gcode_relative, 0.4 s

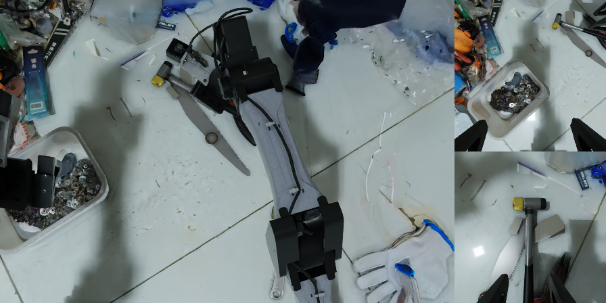R 515 59 89, 25 48 -84, 93 -37 6, 44. L 280 273 299, 46 0 -89, -2 -100 -1, 92. Camera 188 -31 887, 24 3 -97, 12 -99 0

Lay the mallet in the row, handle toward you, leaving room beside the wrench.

T1 G91 G1 X11.8 Y9.0 Z-17.2 A0.9 B-2.3 C-0.2 S39.0
